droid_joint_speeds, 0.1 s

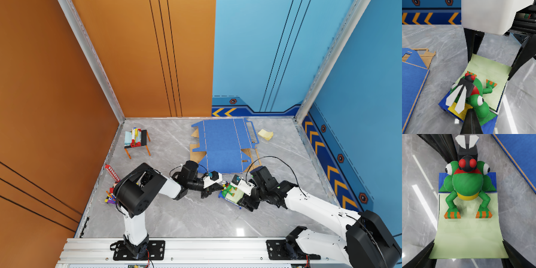R joints 34 67 32 -26 -12 -23, 201 -129 51, 27 43 -86, 86 -51 2, 75. L joints -38 107 37 39 49 25, 237 -35 58, -1 -94 -34, -100 1 0, 0. Camera -135 49 875, 65 1 -76, 0 -100 -1

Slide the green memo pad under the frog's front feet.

[0.01, -0.02, -0.03, -0.04, 0.00, 0.01, 0.07, 0.00, 0.00, 0.00, 0.00, 0.00, 0.00, 1.00]
